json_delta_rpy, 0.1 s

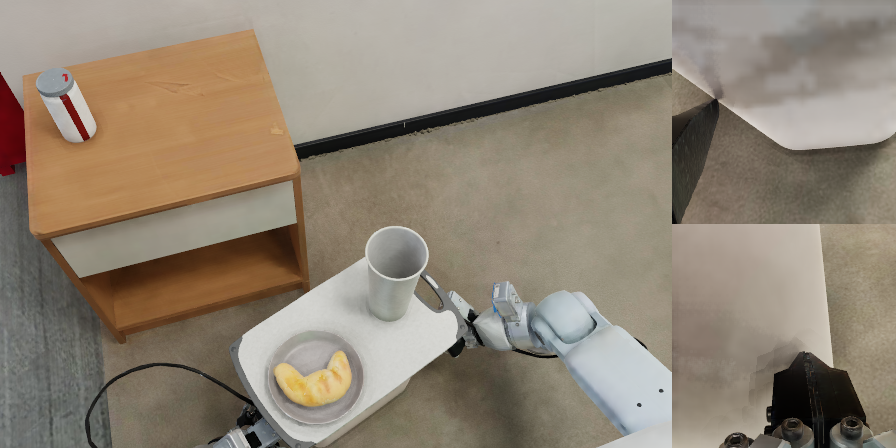R 474 -198 38, 41 70 -58, 76 -61 -20, 1. L 406 40 30, 33 -67 -67, -94 -26 -20, 85. Camera 92 77 1134, 51 -18 -84, -34 -94 0

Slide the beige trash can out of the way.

{"right": {"position": {"x": -1.4, "y": -6.9, "z": -0.5}, "rotation": {"roll": -0.1, "pitch": 0.0, "yaw": -0.4}, "grip": 0.03}, "left": {"position": {"x": 0.2, "y": -6.5, "z": 0.7}, "rotation": {"roll": 0.1, "pitch": -0.2, "yaw": -0.6}, "grip": 0.82}}
